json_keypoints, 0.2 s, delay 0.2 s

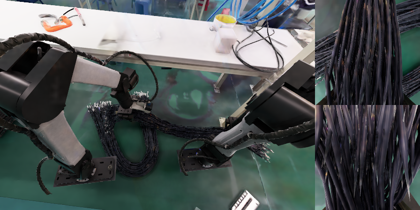R 94 -393 126, -3 -1 -100, -97 24 3, 66. L 242 61 137, -4 -17 -98, -97 25 -1, 71. Camera -80 -1 706, 54 -10 -84, -11 -99 5
{"right": {"points": [97.7, -391.2, 245.8, 135.3, -402.8, 124.6, 51.8, -382.4, 127.2]}, "left": {"points": [246.6, 81.2, 255.4, 198.0, 72.2, 136.9, 286.5, 49.5, 137.5]}}

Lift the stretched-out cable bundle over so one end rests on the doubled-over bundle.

{"right": {"points": [115.0, -350.2, 248.3, 133.0, -367.1, 128.7, 89.5, -354.5, 128.9]}, "left": {"points": [259.5, 144.4, 250.7, 230.8, 139.3, 131.6, 279.4, 126.1, 131.1]}}
